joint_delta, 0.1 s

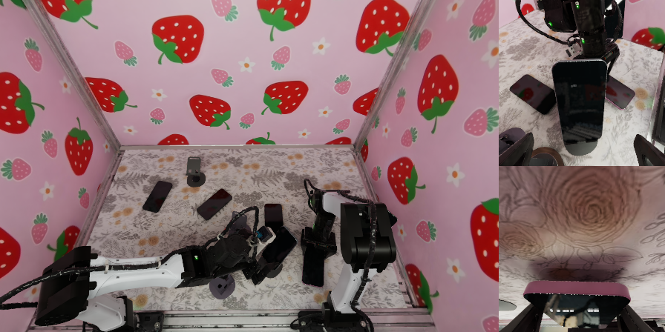R joints 1 105 57 -63 -5 14, 212 -286 25, -35 9 -93, -24 -97 -1, 71. L joints -72 88 52 2 -8 -7, 166 -106 172, 40 -74 -54, -87 -49 2, 95. Camera -120 -61 917, 64 0 -77, -1 -100 -1

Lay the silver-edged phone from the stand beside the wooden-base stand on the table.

R506530482495496521459 L500507511521487493501
